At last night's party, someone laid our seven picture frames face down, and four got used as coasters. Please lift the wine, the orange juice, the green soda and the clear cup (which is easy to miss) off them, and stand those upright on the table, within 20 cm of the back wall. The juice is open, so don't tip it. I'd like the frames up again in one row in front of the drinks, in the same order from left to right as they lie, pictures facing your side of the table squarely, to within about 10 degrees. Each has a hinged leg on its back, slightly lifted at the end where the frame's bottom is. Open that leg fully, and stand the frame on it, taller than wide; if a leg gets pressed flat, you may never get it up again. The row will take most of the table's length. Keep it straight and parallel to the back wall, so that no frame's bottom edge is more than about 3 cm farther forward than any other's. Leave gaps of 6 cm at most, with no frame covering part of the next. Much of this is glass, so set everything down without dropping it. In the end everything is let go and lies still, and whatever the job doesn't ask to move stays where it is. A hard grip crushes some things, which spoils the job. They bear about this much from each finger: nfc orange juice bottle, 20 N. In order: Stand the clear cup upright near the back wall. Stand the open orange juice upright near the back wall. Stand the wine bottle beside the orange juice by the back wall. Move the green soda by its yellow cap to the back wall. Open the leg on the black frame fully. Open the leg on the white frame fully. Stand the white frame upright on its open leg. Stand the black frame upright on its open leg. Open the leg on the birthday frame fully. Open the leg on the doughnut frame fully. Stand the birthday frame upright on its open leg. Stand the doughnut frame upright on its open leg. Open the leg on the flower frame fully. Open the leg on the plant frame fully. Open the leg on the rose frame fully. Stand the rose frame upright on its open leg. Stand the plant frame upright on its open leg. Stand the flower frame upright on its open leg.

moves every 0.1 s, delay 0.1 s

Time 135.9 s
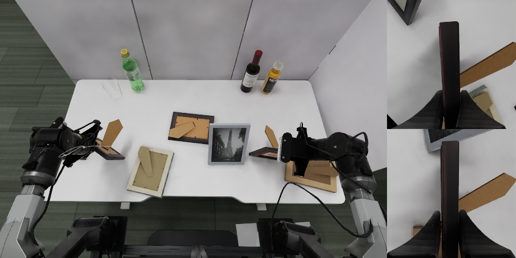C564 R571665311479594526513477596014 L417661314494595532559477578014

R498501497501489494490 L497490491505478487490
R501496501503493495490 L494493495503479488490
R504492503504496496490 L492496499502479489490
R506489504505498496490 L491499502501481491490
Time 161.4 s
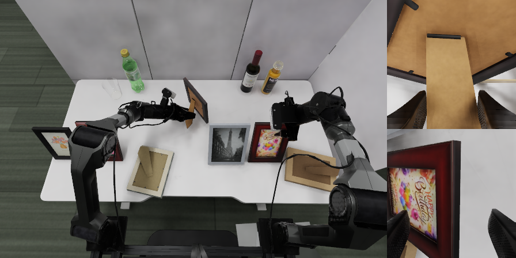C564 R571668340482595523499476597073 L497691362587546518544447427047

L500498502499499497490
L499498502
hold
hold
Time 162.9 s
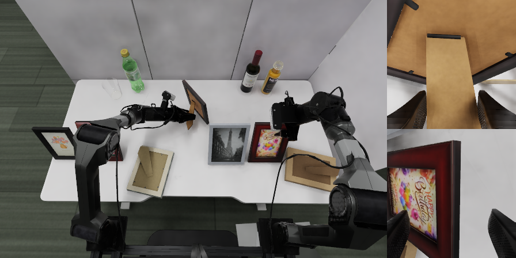C564 R571668340482595523499476597073 L497696363588544519543445429047

L496510496501504501490
L496506496501504501490
L495506495501505502490
L494507494501506503490
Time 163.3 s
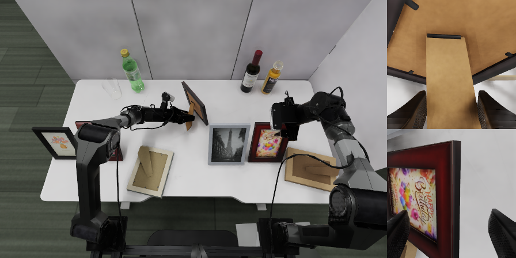C564 R571668340482595523499476597073 L496697362589543517541444428047

L494507494501506503490
L495507494501505502490
L497507495500503502490
L498507496500502502490
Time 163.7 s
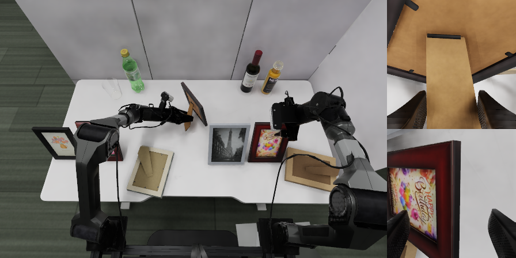C564 R571668340482595523499476597073 L495698362589543514538445426047

L499506496500502502490
L499506496500502502490
L499506496500502503490
L499506496500502502490
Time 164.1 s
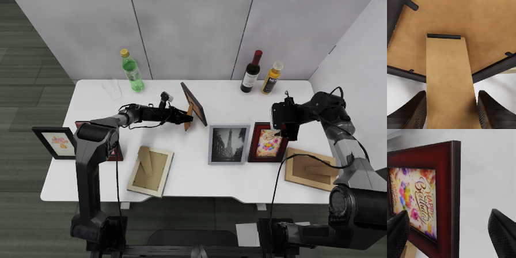C564 R571668340482595523499476597073 L495697362589543514538446425047

L499506497
L499506497
L500505498
L499505498
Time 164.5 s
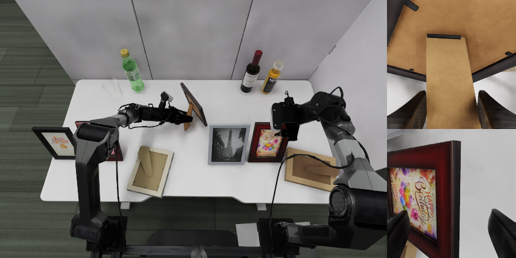C564 R571668340482595523499476597073 L495698361589543513537446425047

L499505499
L499504499
L499504499
L499504499
L499504499
L499504500
L499503500
L499503500
L500503500
L500502500
L499502500
L499502500
L499502500
L500502500
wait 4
R509495501501507500500 L500501500500500501516
R517491502501514499500 L500501500500500501516
R523490501500521499500 L494494499498502503512
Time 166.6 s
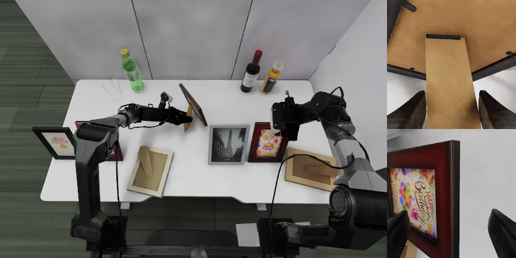C564 R573667340482595525505476597073 L493701361587547513540447425060

R527491501499524499500 L491476498497504503500
R527493500499525499500 L488460499496506505500
R525495499498525500500 L486448500495508507500
R523498498498525501500 L484453495492503507500
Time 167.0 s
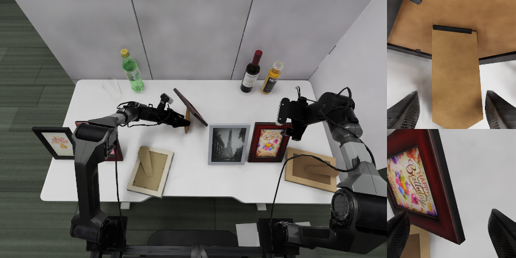C564 R580666340489596526527477594073 L490700359583555506540447425060

R522499497498525501500 L482465487489497508500
R520501496498525502500 L481476482486492509500
R520503494497525502500 L481482480484490510500
R519506492496525502500 L481484481484487510505
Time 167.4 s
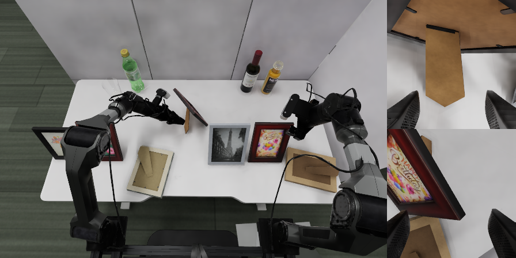C564 R587666339494596526552480583073 L484694355576565499548444433060

R518508491496525502500 L481485482485485511505
R517509491496525502500 L482486483487484511505
R517509491497525503500 L484486483487483511500
R517509491497526503500 L485487482488483511500
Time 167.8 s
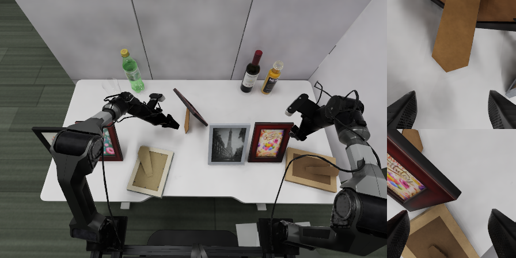C564 R593668337499597523575486564073 L476693347563578498568443454066

R517510491497526502500 L486488480489483512500
R516510492497525502500 L485489479490483513500
R516511492498525502500 L485490479491483513500
R516511492498525501500 L484491479492482514505
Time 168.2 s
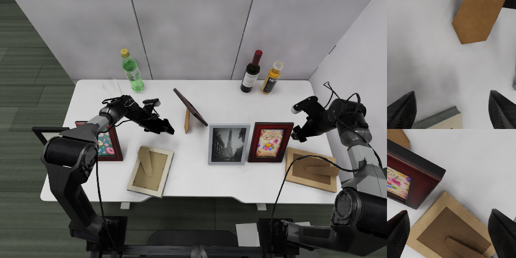C564 R598671334501598520589490544073 L471694340551586496582450471067

R516512492498525501500 L483491478493482515505
R517512493499525501500 L481492476494482516500
R517513494499525501500 L479494475496482516500
R517513494499525501500 L478496475497482516500
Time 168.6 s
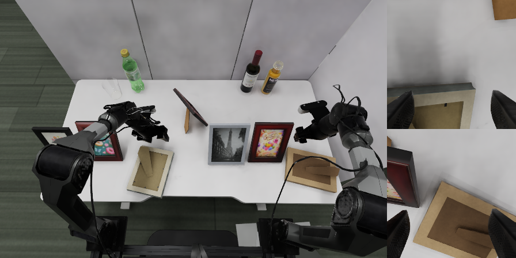C564 R603674330504599516598493518073 L464695332533594495594466490071

R516514493499525500500 L477497476497482516500
R516515493499525500500 L477498478498481515505
R516515493499525500500 L477499479499479514505
R516514493499525500500 L479499481500479512500
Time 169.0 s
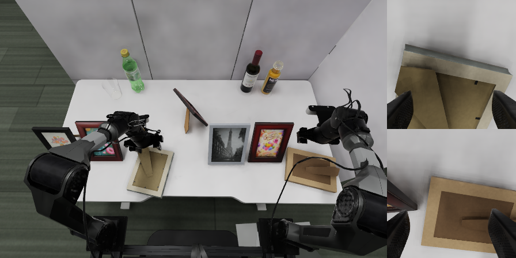C564 R608678327507599513599494487073 L454698322512599494599489511075

R516514492499525500500 L482498484501479511500
R516515492500525500500 L490495492502485506500
R516515492500525499500 L497492499503491502500
R516515492500525499500 L501491503503495500500
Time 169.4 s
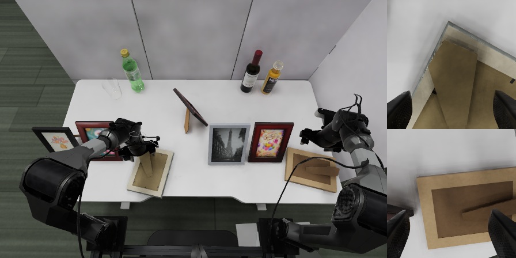C564 R612681323510599510591495460073 L449700317502600494596499526075

R516514492500525499500 L503490504503497499500
R517514492500525498500 L503490503503497499500
R516514492500525498500 L503490503502497499500
R516514492501525498500 L502492503502498499500
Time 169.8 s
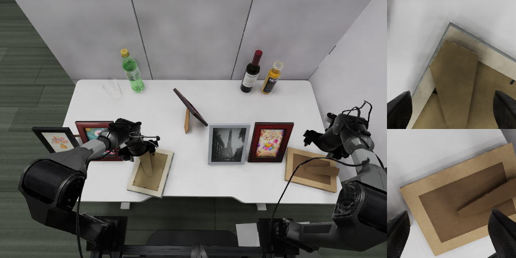C564 R617684319513599506576494436073 L450699318502600496596499527075

R516514492501525498500 L502495502
R517514491501525497500 L501497502
R517514491502524497500 L501498502
R517514491502524497500
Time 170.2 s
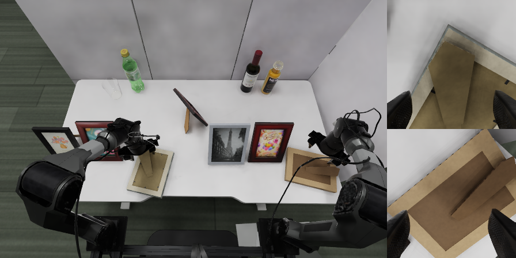C564 R621687316516599503558493419073 L450698318503600498596498528075

R516514491502524497500
R516514491502524497500
R516514491502524497500
R516514491503524496500
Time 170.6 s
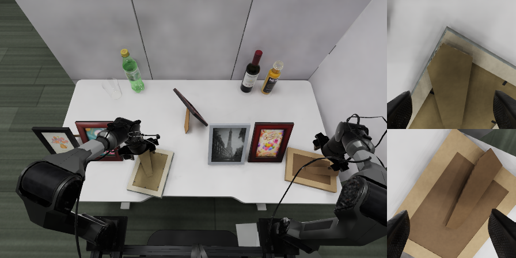C564 R626691312520598500530494405073 L450697319503600498596498528075

R516514490503524496500
R512510493502516497500
R511510494501514498496
R510510494501513498500
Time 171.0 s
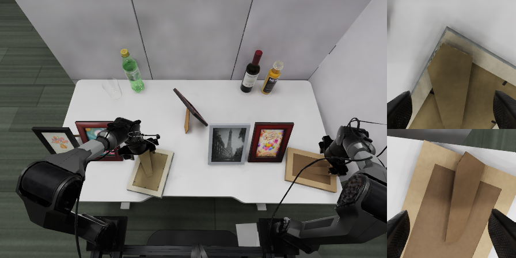C564 R629693309523597498510496401072 L450697319503600498596498528075

R510510494502514498500
R508508495501510498500
R507508495501509498500
R507508495501509498500
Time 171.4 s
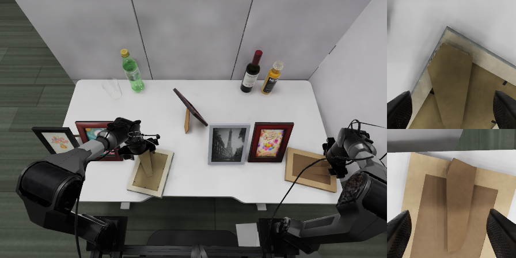C564 R631695307524597497495498400070 L450697319503600498596498528075

R508509494501511498500
R508509495501510498500
R506507496500506499500
R504506497
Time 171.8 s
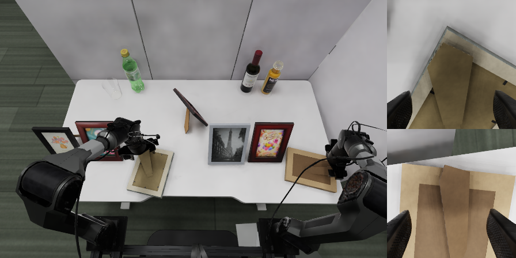C564 R633696305525597496484500401070 L450697319503600498596498528075

R502505498
R502504499
R502504499
R502504499
R502503499
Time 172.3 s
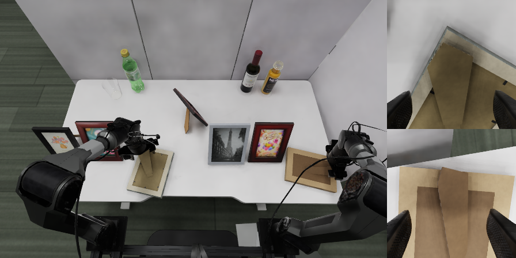C564 R633697305525597495484499401070 L450697319503600498596498528075

R501502499
hold
hold
hold
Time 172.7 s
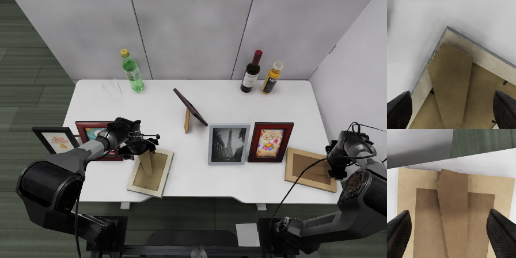C564 R633697305526597495484499401070 L450697319503600498596498528075

hold
R502508497 L500507497500499500500
R504515494500501499500 L500514495499498500500
R505519495 L500520495
R505519497 L501523497
R505515500 L501522498
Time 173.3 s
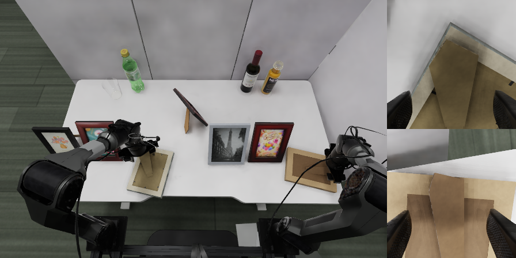C564 R634703303526596494483499401070 L450701317503600497596499529075

R505513500 L501519499
R504509500 L501515499
R502506500 L501512499
R501503500500500500481 L501509498500499500484
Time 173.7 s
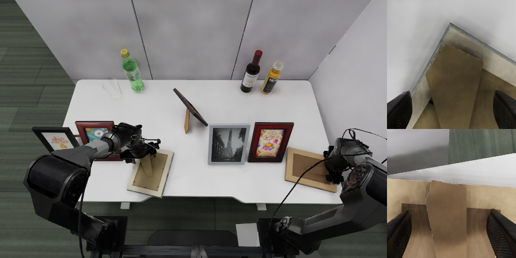C564 R636707303526596495483499401070 L450705318503600497596498529075

R500501501500500500481 L501507498500499500484
R500500500500500500491 L501506498500499500492
L501506498
L501505498
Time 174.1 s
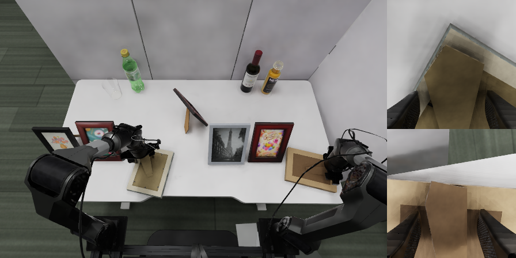C564 R636707303526596494483499401051 L450706317503600497595498530060

L501504498
R500499501500500500460 L501502499500500500460
R500499500500500500460 L500501500500500500460
R500499501500500500464 L500501500500500500460
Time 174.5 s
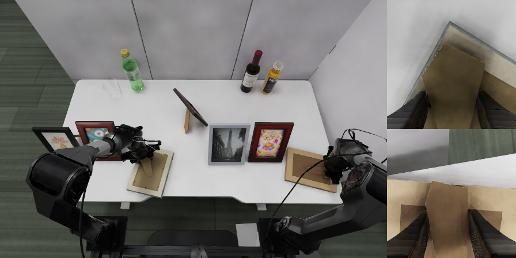C564 R636707303526596495483499401034 L450706317503600497595498530043

R500500500500500500466 L500501500500500500460
R500499500500500500466 L500500500500500500460
R500499501500500500466 L500500500500500500460
R499497501499500496490 L501499515503500501490
R498495501498500492490 L503498530505500502490
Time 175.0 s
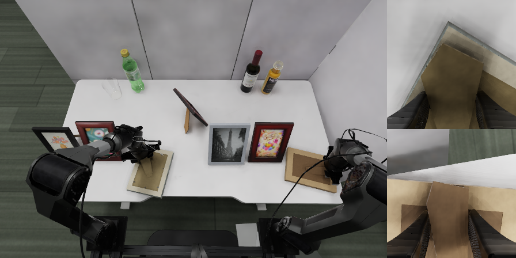C564 R636707303527596494483499401034 L450707317503600497595498530043

R498494501498501491490 L504496536507500502490
R497492501498501489490 L503494542508500503490
R497490500498501488490 L503493545509500503490
R497491500499501490490 L502492539508500503490
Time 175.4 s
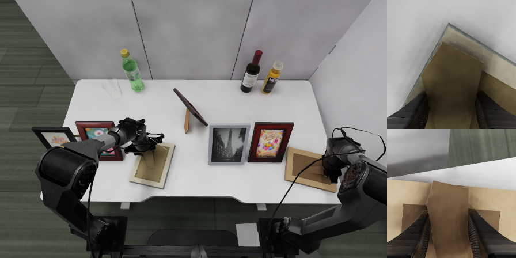C564 R636705303536593491484497401034 L452707327501600503595499530043

R497490500498502489490 L502491539509500503490
R497489499498502487490 L503490542510500503490
R497491499499502490490 L502491532507500503490
R499494498499502494490 L502490532508500503490
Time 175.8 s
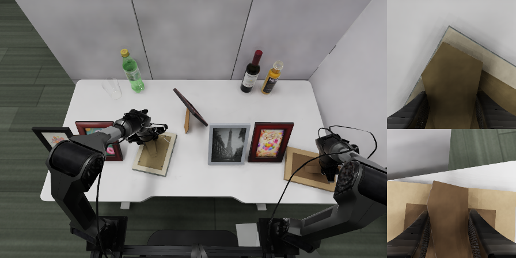C564 R635702304547587489484496401034 L453706339498599512595499530043

R499497498 L502489535509501503490
R500498498 L503488538511501504490
R500498498 L503487539512500504490
R499498498 L503487536512500504490
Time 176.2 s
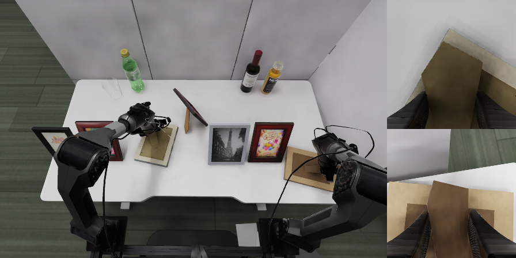C564 R635702304550586488483497402034 L454705351494597521596500530043

R500498498 L503487534513500504490
R500499499 L503486530514500505490
L503486528515501505490
L503486525514501505490
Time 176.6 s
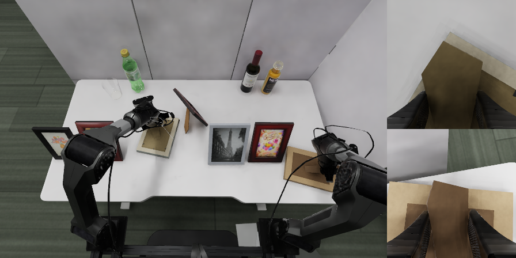C564 R634701303550586487482496402034 L455703359489594534596501530043

L503487524514501504490
L502487521513500504490
L502487518513500504490
L501489512509500503490
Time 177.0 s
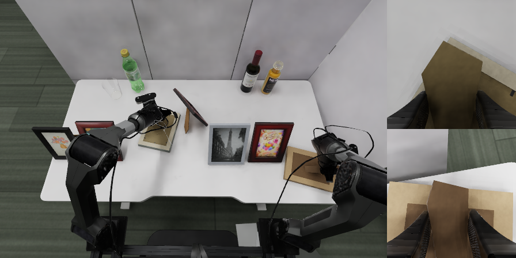C564 R634701303550586487482496402034 L456702365485588546596501529043

L501490510509500503490
L501489509510501503490
L501489508511500503490
L501489506511501504490
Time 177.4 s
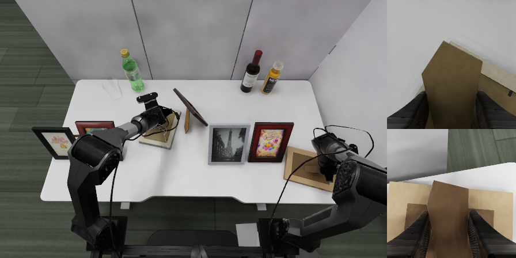C564 R634701303550586487482496402034 L457701367483584552596501529043

L501488504512500504490
L501488503512500504490
L501487502513501505490
L502486501513501504490
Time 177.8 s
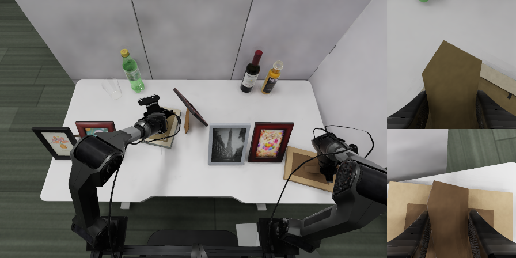C564 R634701303550586487482496402034 L457700367481577561596501529043

L501487501509500503490
L500488501506500502490
L499490502504499501490
L498490502503499501490
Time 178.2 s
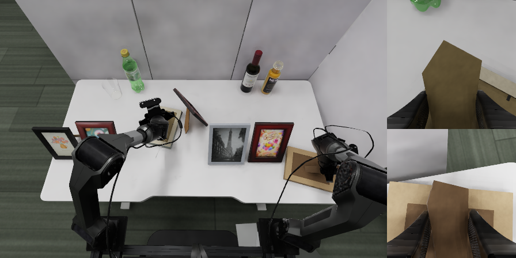C564 R634701303550586487482496402034 L458700367480571567596501527043

L498490502
L498490502
L498491502
L498491502
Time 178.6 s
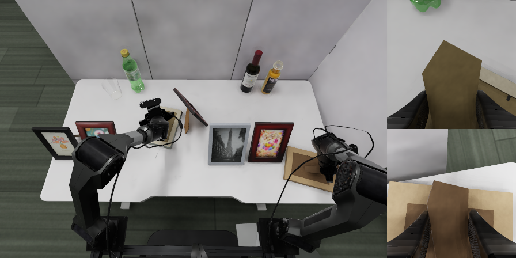C564 R634701303550586487482496402034 L458699367480571567596501528043

L498492502
L498493502
L499496502
L500498501
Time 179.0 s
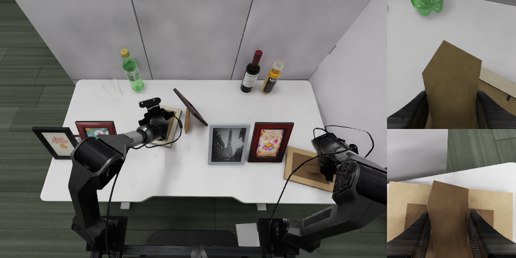C564 R634701303550586487482496402034 L458698367479570568596502528043

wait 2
R503497497498496501490 L497495498499500498490
R507495493496493501490 L494491494498500497490
R509492491493489502490 L491489489496500495490
R511491488492487502490 L490491485494500494490
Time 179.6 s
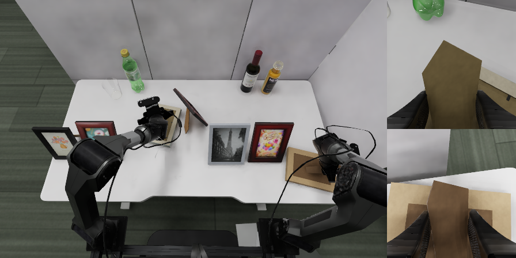C564 R636700302551585488488493401034 L457694366480570568596500528043

R510489487490483503490 L489491482493499491490
R508487486489481503490 L490491480493499489490
R505486488488480503490 L493492478493499487490
R502486490488480503490 L496493476493499486490
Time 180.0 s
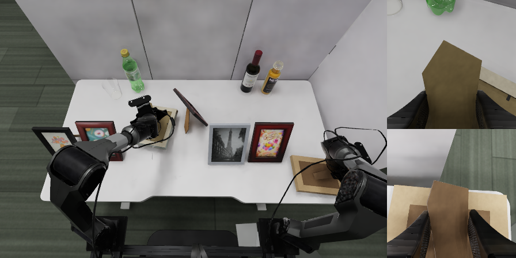C564 R639695299551585489509482402034 L452689360485576563595494531043

R499487491488479504490 L500494476494499484490
R497487491488479504490 L503495476494499483490
R494487492489479503490 L507496477495499481490
R492487494489479503490 L510497477495498480490
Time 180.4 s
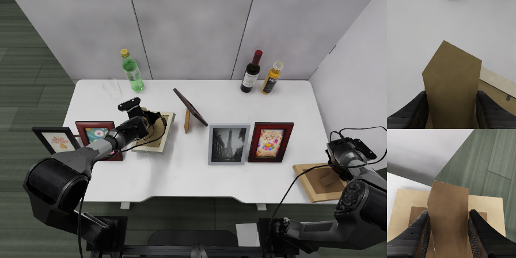C564 R639690298551586491531472409034 L451686352493582557593484534043

R489488496489479502490 L514498477495497478490
R488488498489478502490 L516498477495495476490
R485488500490478502490 L519499478495494475490
R483488500490478502490 L521499479495494475490
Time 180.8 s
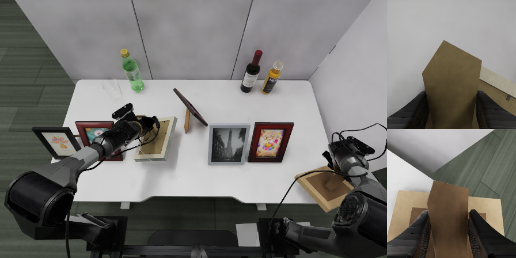C564 R636685298551586495554462425034 L454685342511587548584466542043

R482489501490478501490 L524499480495495476490
R481489501490477501490 L524498481496495477490
R480490501490477500490 L525497481496497479490
R479490501490478500490 L525496480496499480490
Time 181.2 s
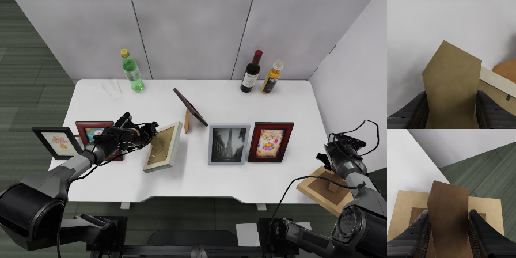C564 R630681300552585499572456446034 L461685332529587540573452549043

R479491500490479499490 L526494477495503480490
R479492500490479498490 L526493472495506481490
R485495499493485498490 L518495479496505486490
R487496499492486497490 L517496477495504486490
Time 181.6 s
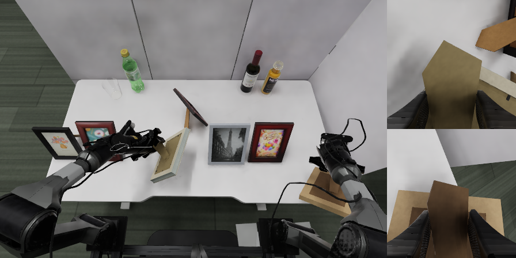C564 R624678301553585503580451466034 L469682323547582532567443548043

R487495500491484495490 L517496474492503485490
R490495500492487496490 L513497480494502488490
R492495500492486494490 L513499481490499487490
R492495500490484491490 L512501481487495486490
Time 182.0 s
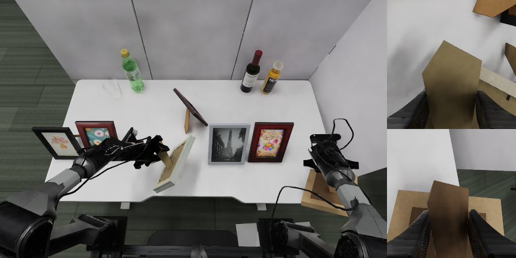C564 R619676302556583505582446484034 L474681314560577522561438550043

R492496501489482488490 L512503481483492486490
R494497502488482487490 L511504483481490486490
R497498503488482487490 L510504487480489487490
R499500504487482486490 L509506489478487488490
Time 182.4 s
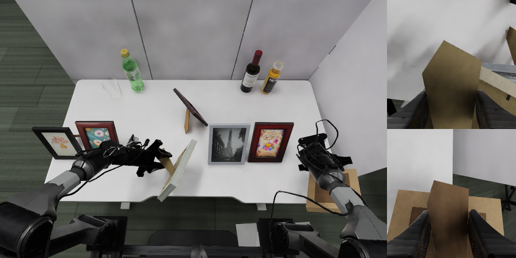C564 R616675303564576508576435506034 L477681307568572513550441564043

R499502505486482486490 L508507491477486489490
R499504506486482486490 L508508492477486490490
R499505506485482487490 L508508493477485491490
R499506506485483487490 L507508494477485491490
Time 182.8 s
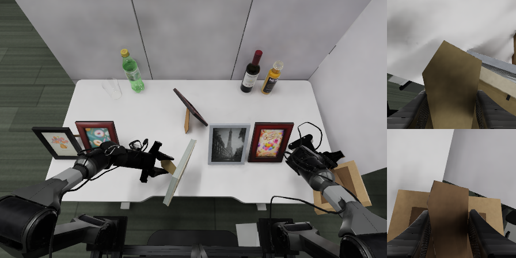C564 R614676306572569513563428530034 L479682304573568506536453581043

R498507505484483488490 L507507495476485491490
R498508505483482488490 L507507496476485491490
R498508504483482489490 L507507497476485492490
R497509504482482489490 L507507497476485493490
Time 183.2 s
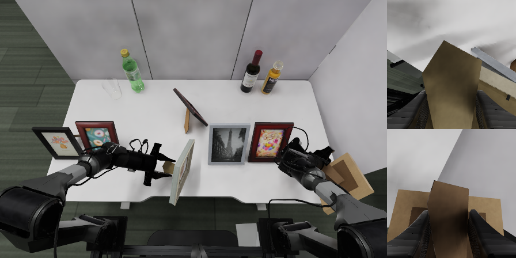C564 R612679308576563516549428549034 L481683303577564502524469592043

R496510503482482490490 L506506498476485493490
R495511503482482490490 L506506498476485493490
R495511503482482491490 L506506499476485493490
R494512503482482491490 L506507499476485493490
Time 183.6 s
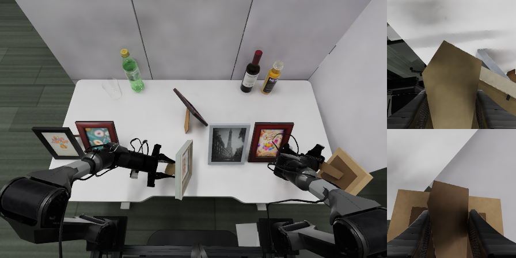C564 R610682309578559521529437572034 L483685302580560498508493599043

R494513502481482492490 L505507500476485494490
R494514501481483492490 L505506500476485494490
R494514500481483492490 L505506500476485494490
R494514499481483492490 L505506501476485494490
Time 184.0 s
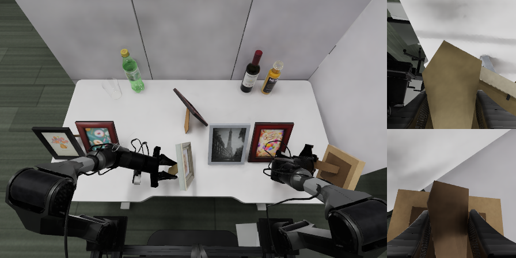C564 R608687309578558524510450586034 L484687302583556496494516599043

R494513498480483492490 L505506501476485495490
R495513497480483492490 L505506502477486495490
R495513497480483492490 L504506502479487495490
R495514496480483492490 L503505502481488495490
